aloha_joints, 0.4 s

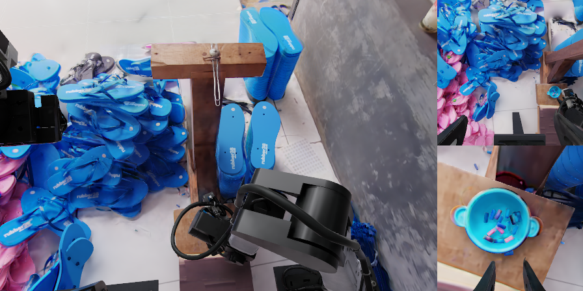R joints 61 122 31 14 14 39, 167 -18 142, 31 9 -95, 34 -94 2, 28. L joints 13 77 98 -85 6 11, 271 285 579, 45 0 -89, 1 -100 1, 92. Camera 23 41 951, 46 -9 -88, -10 -99 5
[0.228, 1.349, 1.710, -1.485, 0.109, 0.191, 1.00, 1.064, 2.130, 0.550, 0.243, 0.239, 0.686, 0.30]

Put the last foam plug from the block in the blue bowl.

[0.228, 1.349, 1.710, -1.485, 0.109, 0.191, 1.00, 1.066, 2.138, 0.553, 0.239, 0.232, 0.687, 0.31]
